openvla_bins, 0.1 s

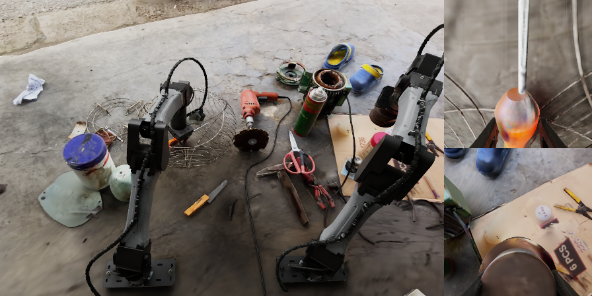R 549 -135 864, 33 3 94, 86 41 -32, 62. L -166 -33 1031, -11 59 80, 64 66 -40, 42. Camera 861, 2 -57 -82

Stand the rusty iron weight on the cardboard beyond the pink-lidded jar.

141 126 141 131 131 129 57 128 125 119 130 128 127 118
